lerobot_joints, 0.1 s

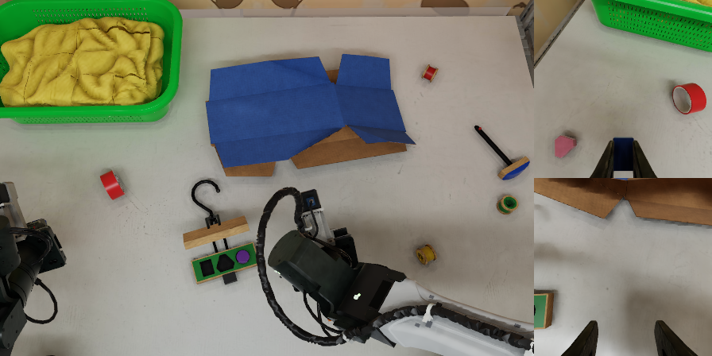R joints 57 79 37 -17 28 33, 235 -94 62, 64 11 -76, 25 -97 6, 51. L joints 3 41 20 -21 -8 -11, 248 343 97, 73 18 -66, 29 -96 5, 17. Camera 14 -27 834, 40 1 -92, 0 -100 -1
{"right_j1.pos": 56.6, "right_j2.pos": 79.3, "right_j3.pos": 37.3, "right_j4.pos": -17.3, "right_j5.pos": 28.5, "right_j6.pos": 32.8, "right_grip.pos": 54, "left_j1.pos": 3.3, "left_j2.pos": 40.5, "left_j3.pos": 20.0, "left_j4.pos": -21.3, "left_j5.pos": -8.0, "left_j6.pos": -11.3, "left_grip.pos": 18}

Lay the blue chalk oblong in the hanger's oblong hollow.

{"right_j1.pos": 51.0, "right_j2.pos": 73.7, "right_j3.pos": 33.9, "right_j4.pos": -16.0, "right_j5.pos": 22.8, "right_j6.pos": 24.5, "right_grip.pos": 65, "left_j1.pos": -8.9, "left_j2.pos": 35.6, "left_j3.pos": 19.8, "left_j4.pos": -33.3, "left_j5.pos": -19.1, "left_j6.pos": -24.8, "left_grip.pos": 0}
